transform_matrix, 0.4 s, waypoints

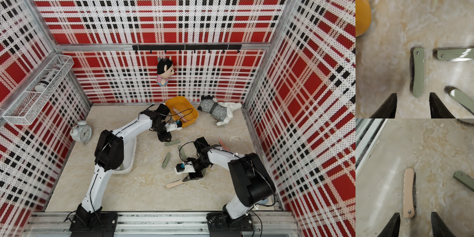R 199 -101 58, -18 66 -73, 95 30 3, 42. L 425 -14 69, 11 -33 -94, -96 -28 -2, 42. Camera -120 -73 902, 64 0 -77, 0 -100 0
right matrix: -0.241 0.953 -0.184 0.199 0.686 0.301 0.662 -0.101 0.686 0.033 -0.727 0.058; gripper: 0.042
left matrix: 0.260 -0.959 0.114 0.425 -0.902 -0.283 -0.326 -0.014 0.345 -0.018 -0.938 0.069; gripper: 0.042

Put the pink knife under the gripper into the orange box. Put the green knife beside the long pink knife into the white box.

right matrix: -0.204 0.954 -0.218 0.189 0.694 0.298 0.656 -0.103 0.691 -0.017 -0.723 0.056
left matrix: 0.262 -0.961 0.084 0.419 -0.909 -0.275 -0.312 -0.016 0.323 0.006 -0.946 0.053
